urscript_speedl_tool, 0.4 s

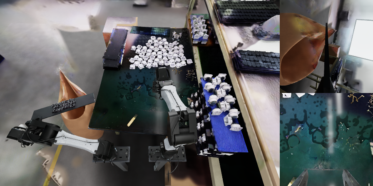R 116 789 533, 5 83 55, 100 0 -8, 55. L -706 948 394, -17 39 90, -12 -92 37, 4. Camera 1028, -2 85 53, 100 2 0

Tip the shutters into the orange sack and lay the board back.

speedl(in_tool([0.000, 0.000, 0.000, 0.00, 0.00, 0.00]), a=5) # right
rq_move(110) # right
speedl(in_tool([-0.002, 0.042, 0.002, 0.41, -0.01, -0.07]), a=5) # left
rq_move(255) # left
